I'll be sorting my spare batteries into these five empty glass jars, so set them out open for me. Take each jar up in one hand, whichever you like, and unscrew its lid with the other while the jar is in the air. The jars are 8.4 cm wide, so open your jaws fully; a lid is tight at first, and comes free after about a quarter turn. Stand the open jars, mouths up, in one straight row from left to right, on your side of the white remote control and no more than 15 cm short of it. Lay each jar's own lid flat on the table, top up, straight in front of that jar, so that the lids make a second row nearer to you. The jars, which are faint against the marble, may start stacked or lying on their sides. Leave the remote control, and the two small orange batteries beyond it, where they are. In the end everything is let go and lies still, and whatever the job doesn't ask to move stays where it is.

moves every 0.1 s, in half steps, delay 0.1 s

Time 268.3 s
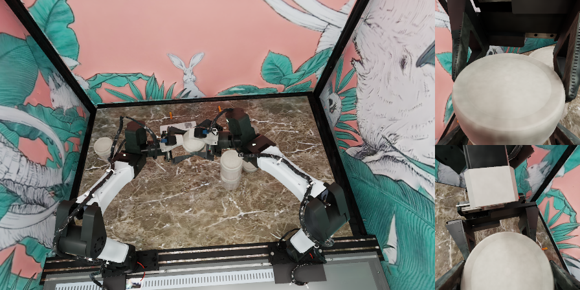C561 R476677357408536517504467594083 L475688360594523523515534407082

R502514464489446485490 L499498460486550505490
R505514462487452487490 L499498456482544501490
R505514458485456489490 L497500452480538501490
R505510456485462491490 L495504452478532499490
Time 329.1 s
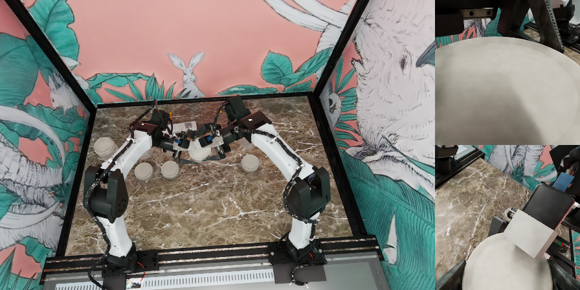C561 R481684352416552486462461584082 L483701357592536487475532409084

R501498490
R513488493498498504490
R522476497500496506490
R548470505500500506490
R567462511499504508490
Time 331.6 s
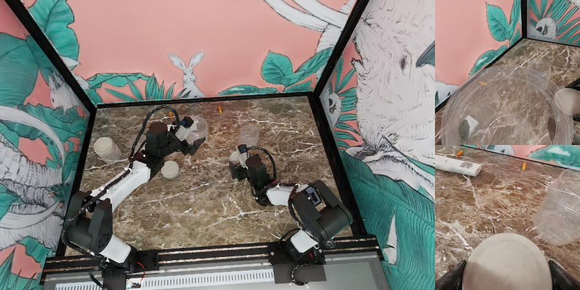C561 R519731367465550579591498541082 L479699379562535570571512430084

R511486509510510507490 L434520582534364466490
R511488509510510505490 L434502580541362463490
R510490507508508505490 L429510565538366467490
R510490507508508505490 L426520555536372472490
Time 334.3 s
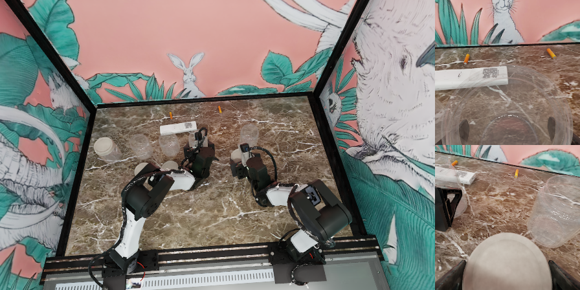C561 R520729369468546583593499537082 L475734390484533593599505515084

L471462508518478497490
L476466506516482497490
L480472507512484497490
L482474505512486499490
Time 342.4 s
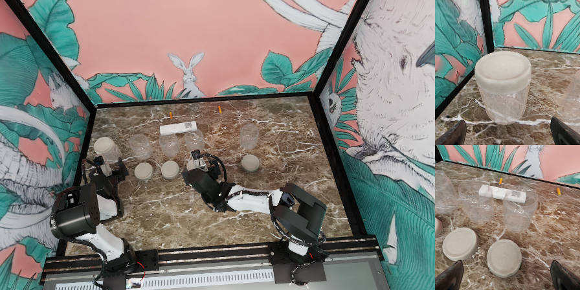C561 R477714354468545583593498537090 L383728362467525591594500534089

L502506496
L502506496
L502504496
L502504496
R500498500 L500512506496502500500
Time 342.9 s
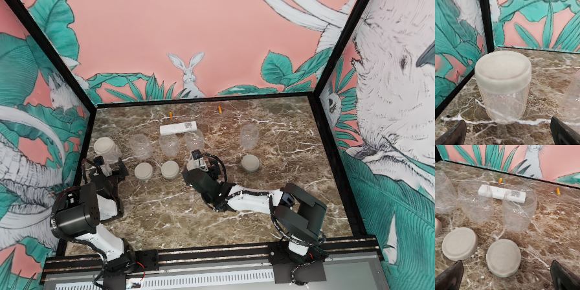C561 R477714354468545583593497537090 L383728362467525591594500534089

R500500500 L495520516494504500500
L481526545494504500500
L469522572496506502500
L470518586498506502500
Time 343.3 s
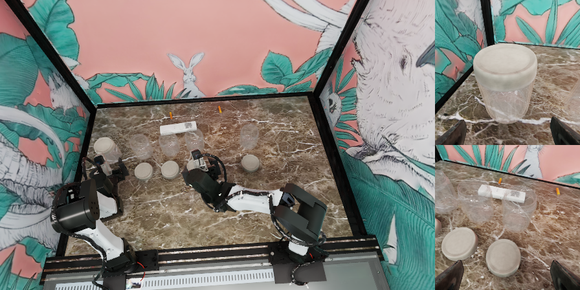C561 R477714354468545583593497537090 L381732365466527590594500535089

L478522583496506502500
L490524559494506502500
L497522542492506499500
L505516520494506500500
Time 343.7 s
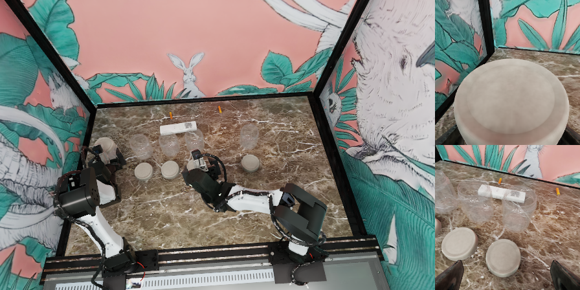C561 R477714354468545583593497537090 L376734377466526590594500535089

L507510513494506500500
L506504506498504500475
L504496506500502500475
L502496506500500500482
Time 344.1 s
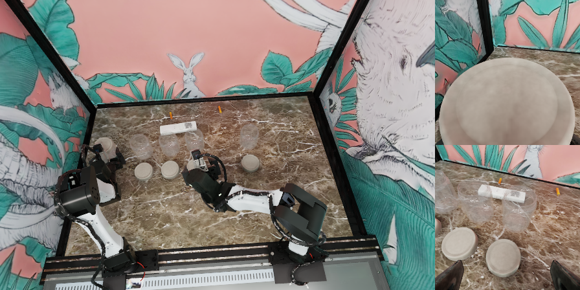C561 R477714354468545583593497537090 L375735378467527590594500534084

L504498506500502500482
L501450514510504507482
L501402522521506511490
L509362519521514513490
L517322517523520516490
L529284512527534518490
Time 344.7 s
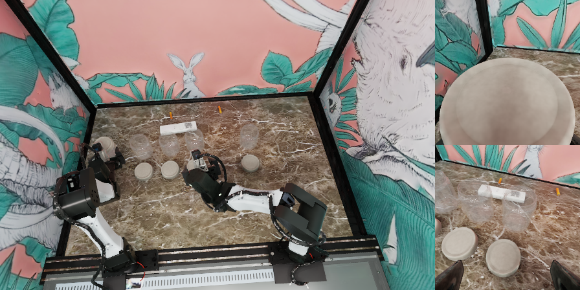C561 R477714354468545583593497537090 L376730378468527591594501533084

L538274509527542520490
L556292502521552521490
L570312497517558521490
R510498495498490498500 L611368485509564519490
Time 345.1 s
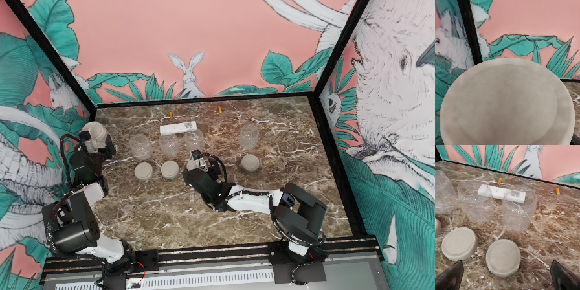C561 R477714354468545583593497537090 L379701378482515597598505518084

R521496489496478494500 L644412476507566515490
R542470479499458492500 L671434465513566517490
R554444472503440490500 L687438463521564519490
R562426466511426491500 L689448455525562520490
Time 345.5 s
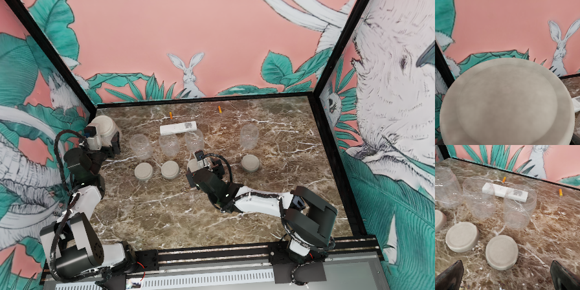C561 R482710352461546580589497545090 L397691375509514599599509490084

R559424456517416489500 L682448454527558520490
R552440447525410486500 L672448453529554518490
R544456441531408482500 L668442453531552516490
R526466444535414482500 L661446459531548514490
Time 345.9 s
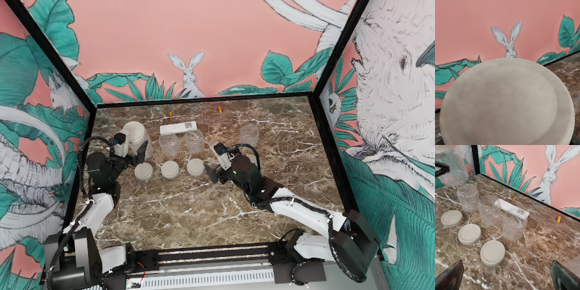C561 R496692350437535570572491569090 L426692370537513592591514461084

R510470447537420486500 L657452465531544514490
R484484467529438490500 L657436467535542512490
R469498488519454491500 L656424470540542509490
R465504490510468495500 L656436468538546507490
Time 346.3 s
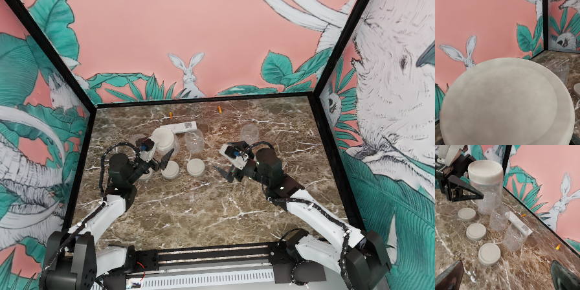C561 R500685347421527555549475583090 L453692363559512580577521440084

R469500490508476497500 L656442468538550505490
R479490489508482501500 L632458473536544502490
R482488493506488502500 L614472476534540500490
R484490495504490502500 L573474487528528498490
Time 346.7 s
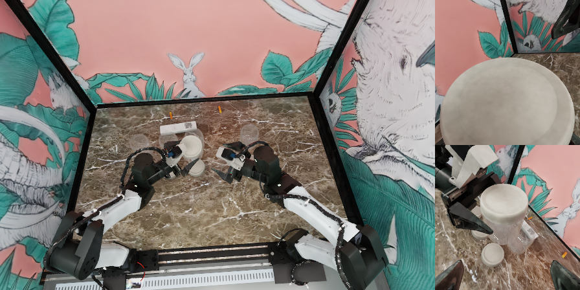C561 R498687346418528549542472587090 L476698358576514563559526423084

R486490497504490502500 L546470499524518498490
R488492497502490500500 L526446504526512494490
R490494497502492500500 L520428505529508490490
R490494497502492500500 L518422503529508490490
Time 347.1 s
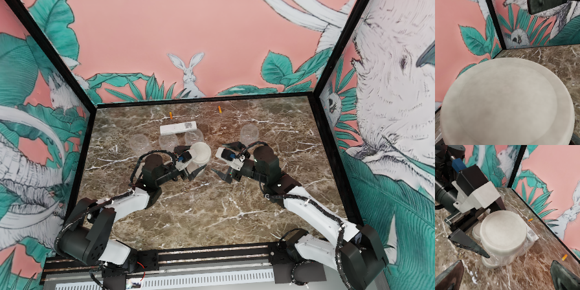C561 R497686346417528548541471587090 L481705357580518558553526419084

R490498497502492500500 L516422503527508490490
R490498497502492500500 L516426503527508490490
R490498497502492500500 L516426503525508490490
R490496497500492500500 L516426503525508490490
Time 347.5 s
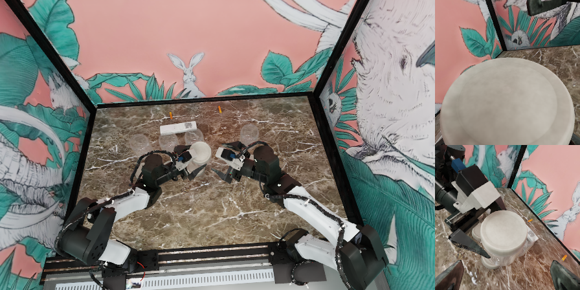C561 R497686346417527548541471587090 L482704357580517558553527419084

R490498497500492500500 L516428501525508490490
R490496499500494500500 L516428501525508490490
R492500499 L516428501525508490490
R492500499 L516430501525508492490
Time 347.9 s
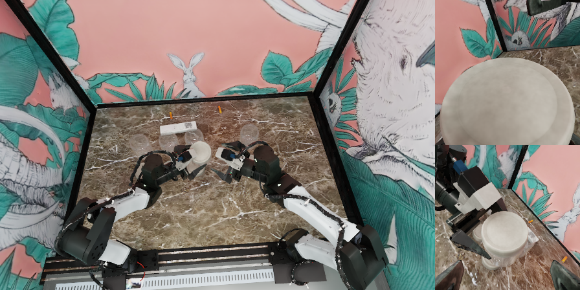C561 R497685346416527548540471587090 L482704357580516558553527419084

R492502499 L516430501525508492490
R492500499 L514436501523506492490
R492502499 L512444499518506493490
R492502499 L510448499518506493490
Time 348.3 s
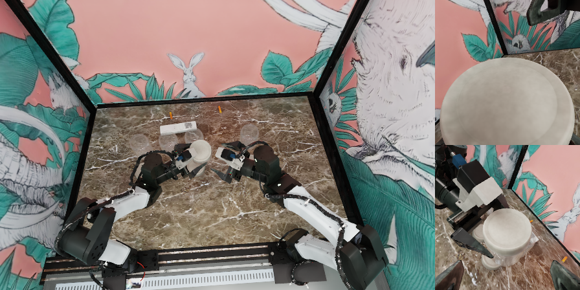C561 R497685346416527548540471587090 L482702358581514557552529420084

R492500499 L510450499517506493490
R492500499 L510450499517506493490
R492502499 L510450499517504493490
R492502499 L510450499517504493490
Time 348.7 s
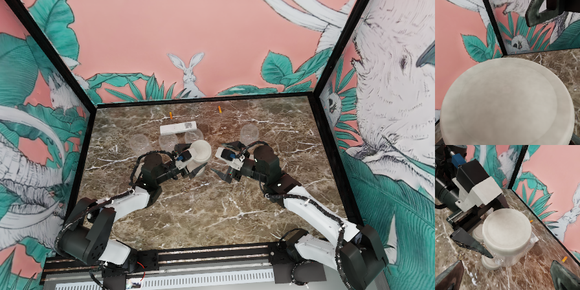C561 R497685346416527548540471587090 L482702357581514557552529419084

R492500499 L510450501517504493490
R492502499 L510450501517504493490
R492500499 L510450501517504493490
R492500499 L510450501517504493490
R492500499 L510450501517504493490
R492502499 L508454499517504493490
R492500499 L504466496512504495490
R494502500 L502480496508502499490
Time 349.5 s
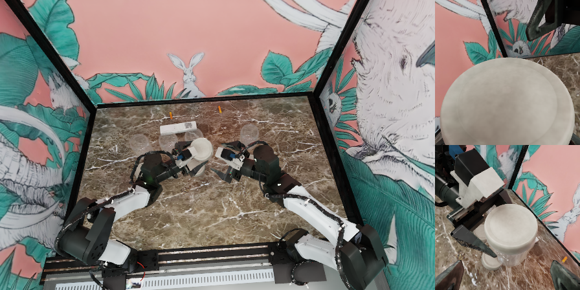C561 R497685346416527548540471587090 L484698358582509556551532420084

R494500498 L500486496
R494500498 L500488498
R494500500 L498488498
R489500507502498498500 L500492498
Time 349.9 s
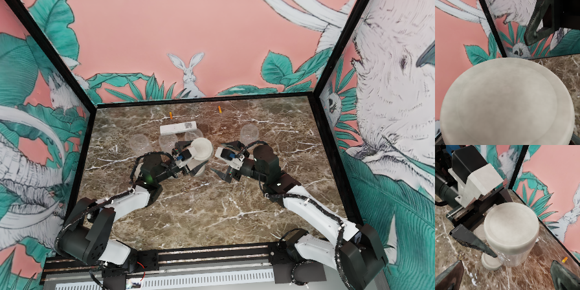C561 R497685346416527547540471587090 L484697358582508556551533420084

R485498517502502498500 L500494500
R466494526504502496500 L500494500
R452488533506502496500 L500494500
R446486534508502497500 L500496498
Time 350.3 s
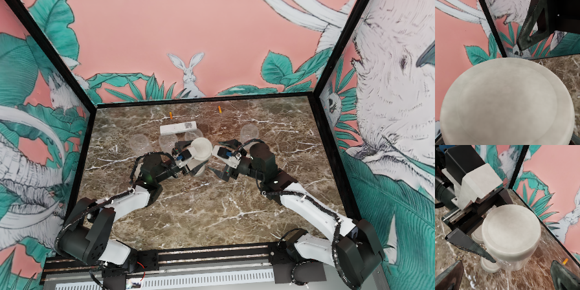C561 R493685348416528547539470587090 L484697358583508556551533421084

R448490535508502499500
R458498531506502498500
R466504530506502500500
R476506524
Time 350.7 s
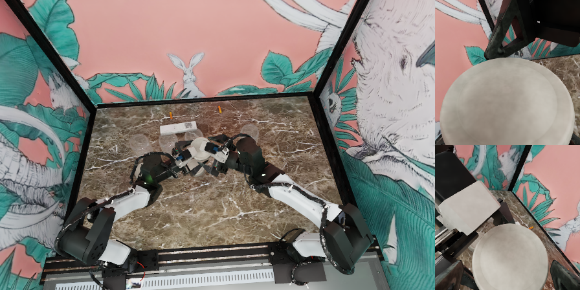C561 R485685352417528547538468587090 L484696358583507556551533421084

R483504519
R489494507
R492486499504498504500
R494486498
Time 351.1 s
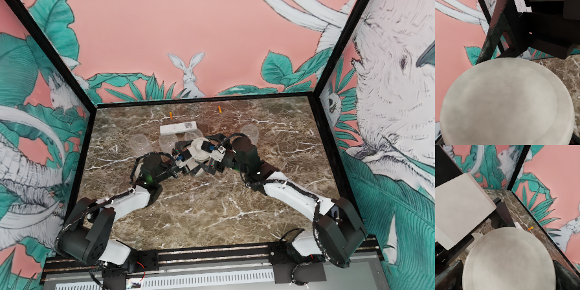C561 R483686354417528548538467586090 L484696358583507556551534421084

R496488500
R496488500
R498488500
R498490500
